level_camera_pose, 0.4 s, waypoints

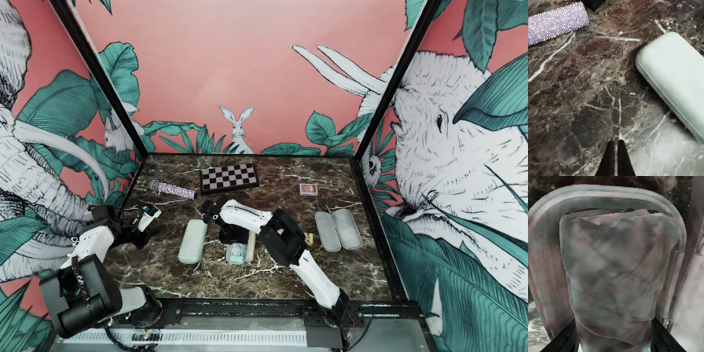R -88 867 367, 20 98 -3, 98 -20 -9, 58. L -403 805 382, 39 78 49, 77 1 -63, 3. Camera 889, 1 77 63, 100 -1 0
R478717342520598497598480491058 L399701346539578549577501437003

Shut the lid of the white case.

R475702342520598498598480491057 L401700345541578548575501434003
